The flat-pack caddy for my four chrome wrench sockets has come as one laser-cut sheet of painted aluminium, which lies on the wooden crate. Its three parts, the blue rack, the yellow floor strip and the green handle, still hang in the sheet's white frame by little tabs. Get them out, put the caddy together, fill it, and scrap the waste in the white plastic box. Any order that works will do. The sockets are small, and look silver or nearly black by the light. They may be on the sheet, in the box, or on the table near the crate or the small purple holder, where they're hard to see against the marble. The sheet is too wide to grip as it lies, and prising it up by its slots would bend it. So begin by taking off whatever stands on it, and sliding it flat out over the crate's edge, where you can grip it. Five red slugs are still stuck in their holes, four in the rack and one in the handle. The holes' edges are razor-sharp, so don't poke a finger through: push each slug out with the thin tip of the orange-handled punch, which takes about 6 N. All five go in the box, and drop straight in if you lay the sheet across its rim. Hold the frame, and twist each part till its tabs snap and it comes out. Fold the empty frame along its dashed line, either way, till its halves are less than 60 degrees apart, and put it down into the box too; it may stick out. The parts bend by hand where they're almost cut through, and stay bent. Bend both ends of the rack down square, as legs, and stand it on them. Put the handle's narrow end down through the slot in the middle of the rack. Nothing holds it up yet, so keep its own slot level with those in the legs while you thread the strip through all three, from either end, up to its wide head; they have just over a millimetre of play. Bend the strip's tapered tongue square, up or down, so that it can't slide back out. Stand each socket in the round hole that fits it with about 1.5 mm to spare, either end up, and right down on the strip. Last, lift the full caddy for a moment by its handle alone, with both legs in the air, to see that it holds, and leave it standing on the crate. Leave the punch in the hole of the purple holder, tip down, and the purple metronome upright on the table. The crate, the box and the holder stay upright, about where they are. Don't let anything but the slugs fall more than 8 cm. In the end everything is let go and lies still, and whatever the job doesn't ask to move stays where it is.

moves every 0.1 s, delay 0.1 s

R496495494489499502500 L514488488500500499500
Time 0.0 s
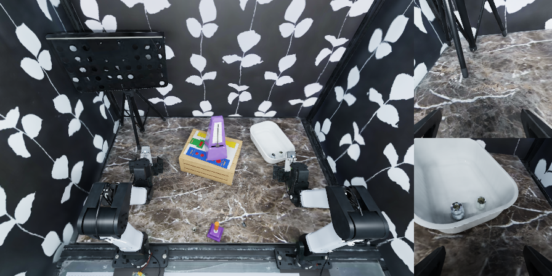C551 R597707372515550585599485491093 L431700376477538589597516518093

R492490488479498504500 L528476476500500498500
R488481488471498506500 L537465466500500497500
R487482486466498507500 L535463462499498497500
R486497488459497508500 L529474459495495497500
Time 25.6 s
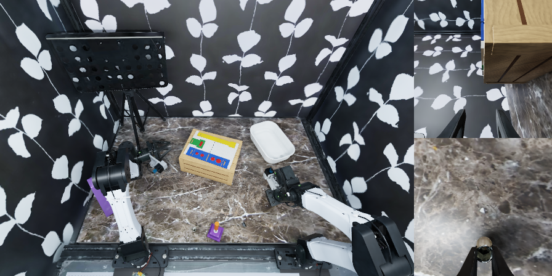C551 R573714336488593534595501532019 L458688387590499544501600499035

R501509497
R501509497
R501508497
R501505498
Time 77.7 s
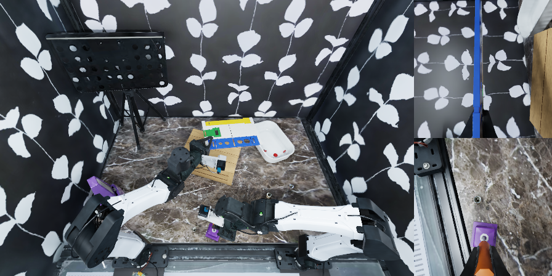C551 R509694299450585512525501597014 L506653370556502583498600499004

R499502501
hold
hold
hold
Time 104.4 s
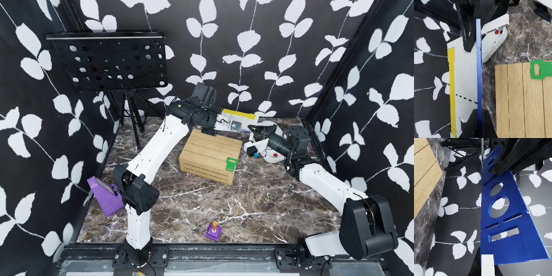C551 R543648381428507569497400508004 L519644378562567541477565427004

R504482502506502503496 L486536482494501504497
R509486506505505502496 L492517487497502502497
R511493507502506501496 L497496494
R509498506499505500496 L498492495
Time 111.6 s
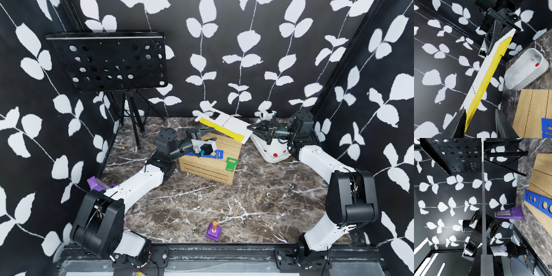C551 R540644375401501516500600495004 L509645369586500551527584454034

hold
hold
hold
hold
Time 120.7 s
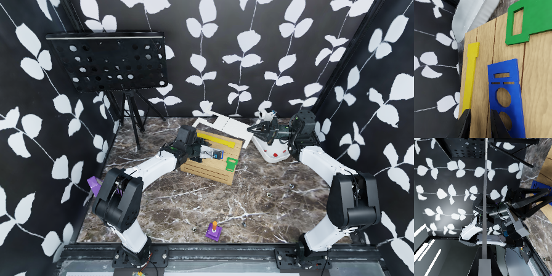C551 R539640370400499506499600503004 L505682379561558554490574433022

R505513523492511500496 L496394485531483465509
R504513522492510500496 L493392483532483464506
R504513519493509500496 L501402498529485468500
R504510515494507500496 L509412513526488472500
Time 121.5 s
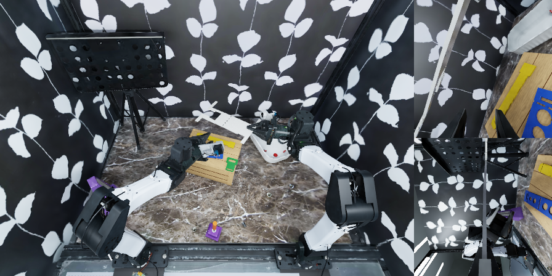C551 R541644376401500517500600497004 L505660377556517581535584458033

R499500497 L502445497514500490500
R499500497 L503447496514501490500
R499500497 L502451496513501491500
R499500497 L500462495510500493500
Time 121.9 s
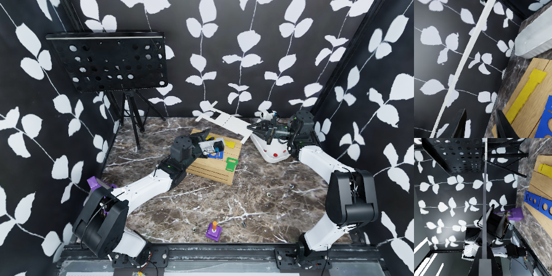C551 R541644376401500517500600497004 L506655377556512582538584462033

R499500497 L500476497507500496500
R499499498 L500491499503500498500
R500498499 L500501500
R500498499 L500505501
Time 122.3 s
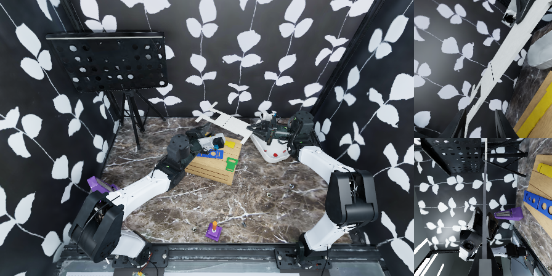C551 R541644376401500517500600496004 L506644376557500582544585470033

R500498499 L500506501
R500497499 L500506501
R500497499 L500506501
R500498499 L500506501
R500498499 L500506500
R500498499 L500506500
R500498499 L500505500
R500498499 L500505500
L500505500
L500505500
L500505500
L500505500
L500505500
L500504500
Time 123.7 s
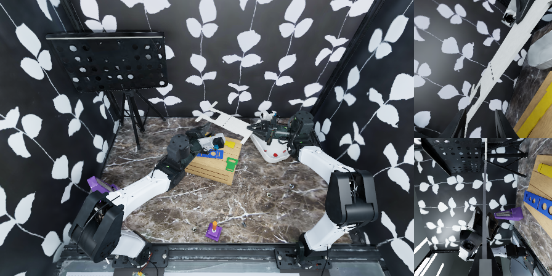C551 R541644376401500517500600496004 L506644376557500582544585470033

L500504500
L500503500
hold
hold
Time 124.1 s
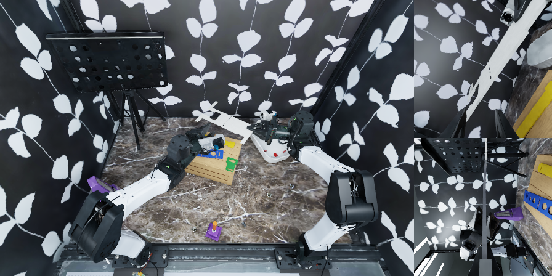C551 R541644376401500517500600497004 L506645376557501582543585469033

hold
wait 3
L504500506506500509500
L507499512512500517500
L509496517517500524507
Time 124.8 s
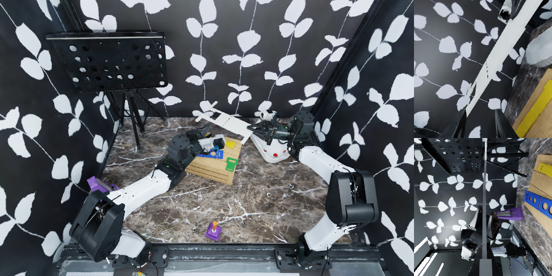C551 R541644375401500517500600497004 L506647377557503582540587470033

L510486519522501526507
L510479519524501527506
L510480521524501527500
L512482523519501520496
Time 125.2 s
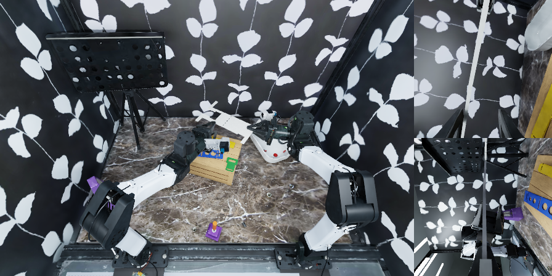C551 R541644375401500517500600497004 L510649382557505582516597483041

L513485524513501512495
L508486517508500506489
L503486510506500503492
L499484504505500501483
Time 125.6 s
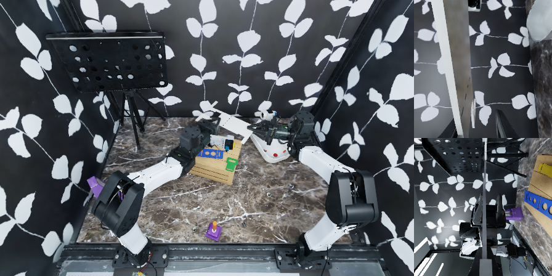C551 R541644375401500517500600497004 L514648388557504582503600493032

L499486503504500500486
L499488503503500500477
L499492503503500501483
L499496502
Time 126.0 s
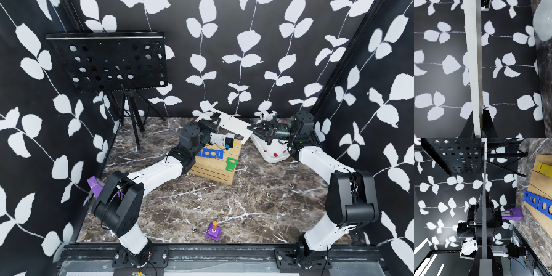C551 R541644376401500517500600496004 L514645389557501582504600496004

L499498501
L499501501497500496500
L499504501492500490500
L500508500484500478497
L501512499477500466497
L504516497468500454497
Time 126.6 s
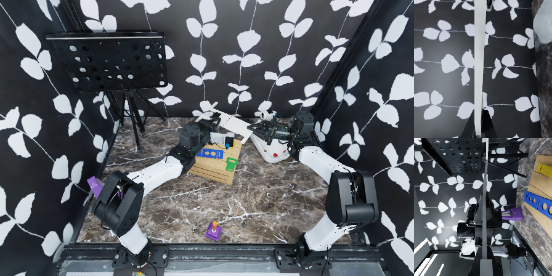C551 R541644376402500517500600496004 L514646389558502582510599491004

L506518495463499446497
L509518492459499440497
L512518490457499436497
L513515489455498433497
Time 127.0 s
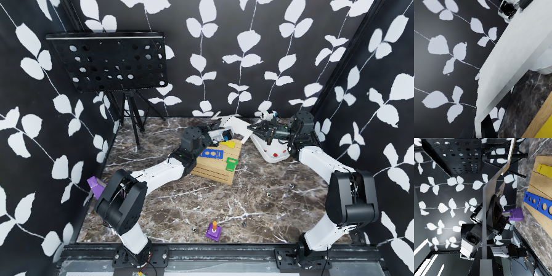C551 R541644376402500518500600496004 L516650388558503582549579463004

L515512488454498432497
L517508487454498432497
L517505486454498432497
L516500487455498433497
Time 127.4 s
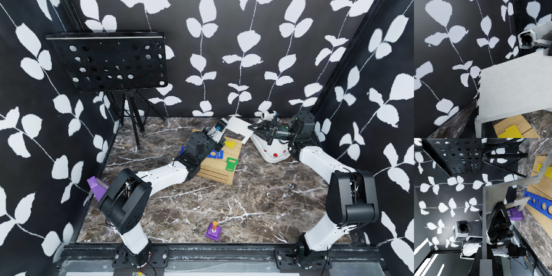C551 R541644376402500517500600496004 L520653385557503582578529444004

R498499500 L516497487456498434497
R498499501 L514493488458498438497
R498499501 L513490490460498441497
R498499501 L510490492465498449497
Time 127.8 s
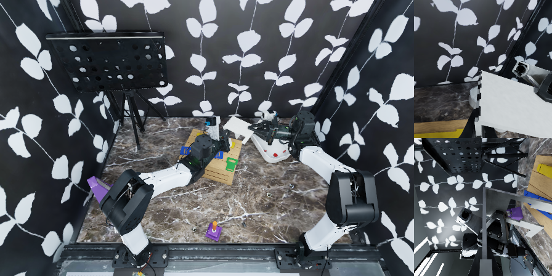C551 R542644376401500517500600497004 L526652381557503582574455450004

R498499501 L508490493470498456497
R498499500 L505493495479498469497
R498498500 L503492495485498476497
R498497500504499500496 L503490496490498482514
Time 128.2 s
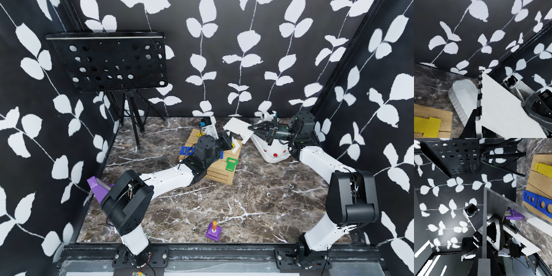C551 R542645376402501518500600492004 L527652380557505582558427464004

R498496500505499500496 L502490497493499485506
R499496499505499500496 L502491497498499493512
R504502502497501500496 L500492498505499502506
R507505504493502500496 L495493491506499503506
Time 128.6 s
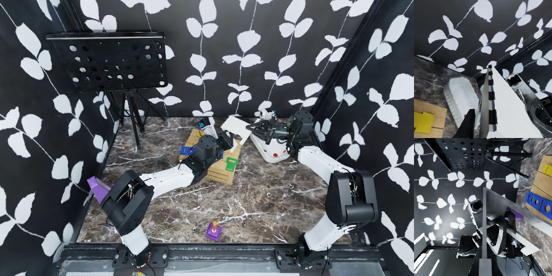C551 R539642375401499515500600502004 L528652380557506582552421469013

R505506503492501500496 L490492484505499501500
R505506503492501500496 L483492474504499499500
R504505504493502500496 L478489467504499498500
R504503504495502500496 L472488462504498497510
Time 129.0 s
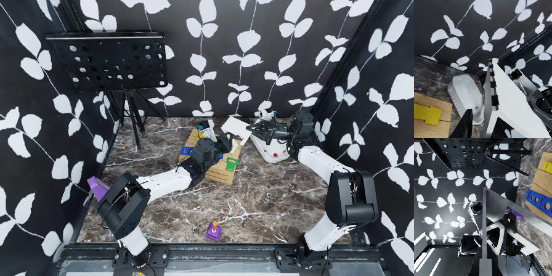C551 R539643374401500514500600501004 L526653377558507582556424467018

R502502503497502500496 L470487459503498497510
R500502502 L478489470503498497506
R499501501 L488490483503498497500
L496496493502498498500
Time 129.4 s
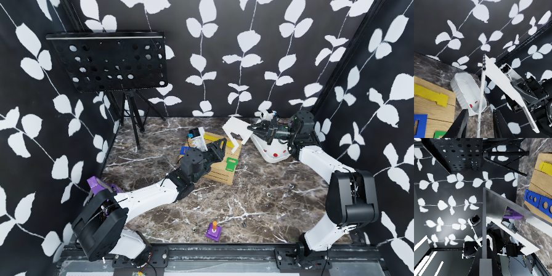C551 R541643375401500516500600497004 L518650365557504582555424466028

L498501495
L499500495
L498500495
L498498496
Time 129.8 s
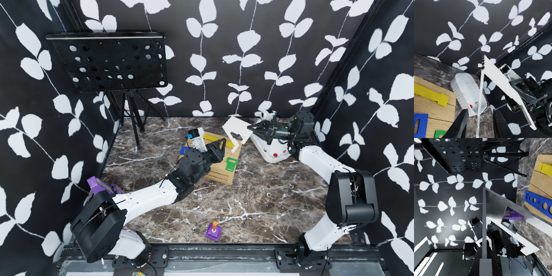C551 R541643375401500516500600497004 L517651365557505582556424466028

L498494498
L499491499502500497500
L499491499502500497500
L500494499
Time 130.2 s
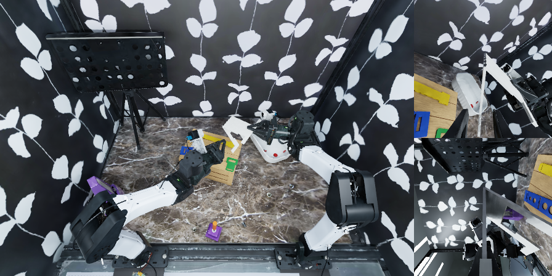C551 R541643375401500516500600497004 L517651364556504583556424466028

L500497499
hold
hold
hold
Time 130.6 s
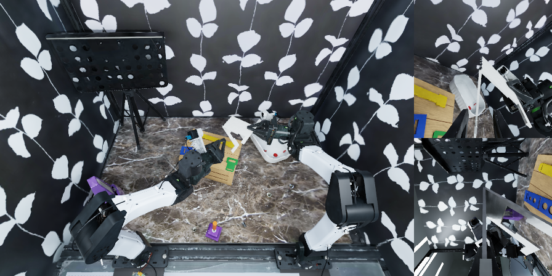C551 R541643375401500516500600497004 L517649364556502583555424465028

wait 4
R502502500510501497497 L490505492501505505500
R504503501521502494496 L480509484502509509500
R505504502530503491497 L478515489505517516506
R506503502535504490497 L480519501507522521506
R508501502538504489496 L488527508507527525508
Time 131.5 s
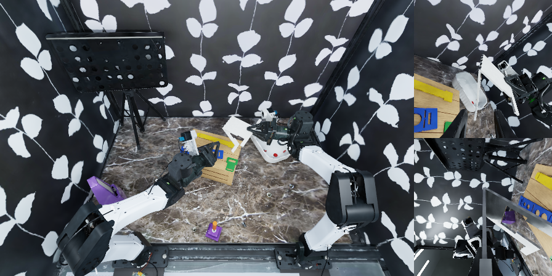C551 R541646376402502517505599514004 L509650362561503579556428459032

R509500502540504489496 L494533505506531527505
R508500501540504488496 L498532503506533528507
R508501501540504488497 L498526503508534527505
R508503501539503487496 L496523502509534526508
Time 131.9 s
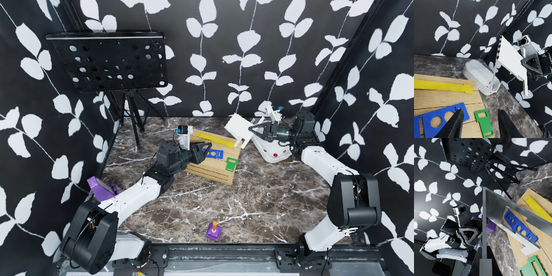C551 R543646377403505523515589544004 L503658366573514567561443445040

R508505501538503486497 L493525501509534526506
R508507501537503486496 L491529501507534526508
R508506500537503485497 L489531500506534525505
R508506500538502485496 L487533499506534525507
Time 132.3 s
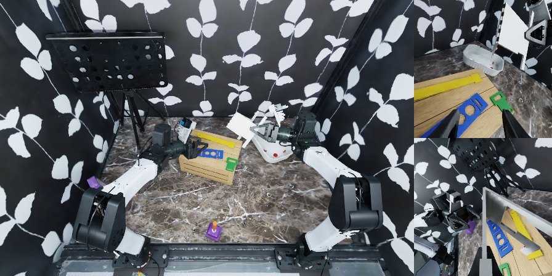C551 R545647378404508528527560575004 L499663371584531544553467422050

R509505500538502485496 L484534497505533525505
R508506500537502484497 L482535495504533524508
R508507500536502484497 L480535493503532524505
R508506500536501483497 L479535491502532524507
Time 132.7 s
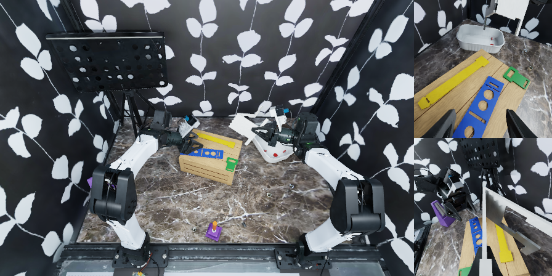C551 R547649379406510534535525590004 L494669377583550525535487407059

R508506499536501483497 L478534491501531524505
R508506500536500482497 L476534492501530525508
R508506499535500481496 L474534492501529526506
R508506500535500481497 L478527488498521519500
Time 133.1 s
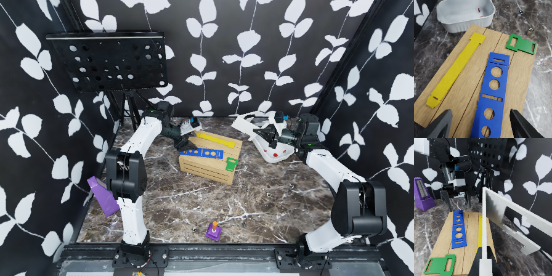C551 R549650379409512539537486592004 L489676381573568508509502400068

R508506500534500481497 L484520484495514512500
R508506499534500481496 L489514483492508505500
R508507499533499480497 L493510487492504502500
R508507499533499479496 L495508492493502501500
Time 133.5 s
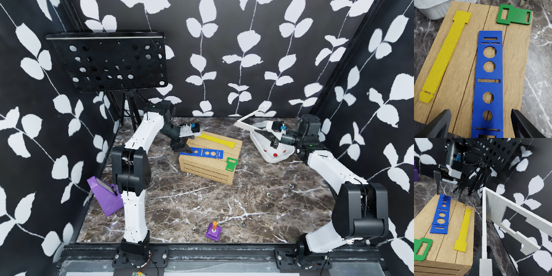C551 R551651380411515544531449580004 L485680380564577501495505400070

R508507499533499479496 L496508494493501500500
R508507499532498479497 L497507495494500500500
R508508499532498479497 L498504496496500500500
R510509500531499477497 L500500496
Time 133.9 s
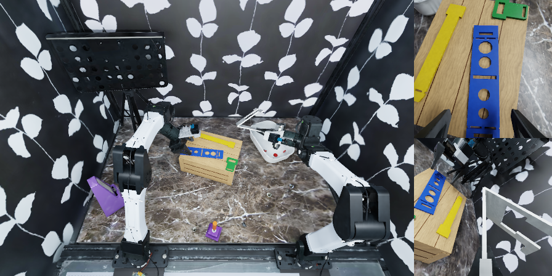C551 R553652381414517548517421558004 L484682379564577497494501400070

R511510500530500477497 L501499498
R518514502526505475496
R524518504522510473497
R533525508514518474497
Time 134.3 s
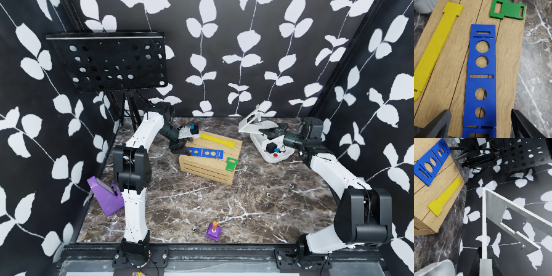C551 R556654382418520554499406534004 L484682378563577495494499400070

R539529511507524476497
R544532513500529479497
R547533514495533482497
R549532514493535484497
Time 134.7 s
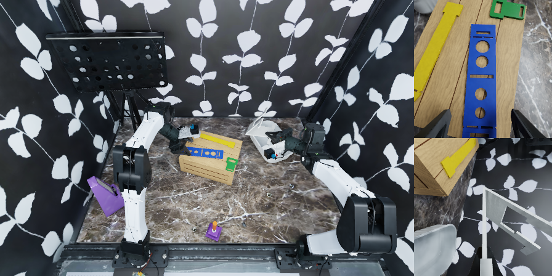C551 R565661384437531571481405525004 L484682378563577495494499400070

R549531513493536485497
R550530513493536485496
R549530512493536486497
R547535513491535486497
